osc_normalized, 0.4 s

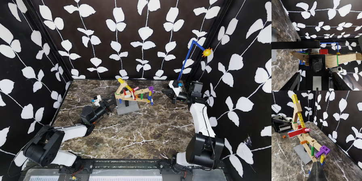R 367 -230 297, 48 86 -19, 88 -46 12, 0. L 350 92 211, 71 -70 4, -3 2 100, 56. Camera -118 -48 892, 64 -1 -77, 0 -100 1

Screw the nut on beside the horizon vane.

[0.000, 0.000, 0.000, 0.000, 0.000, 0.000, 1.00, -0.140, 0.117, -0.088, 0.054, 0.088, -0.018, -0.10]
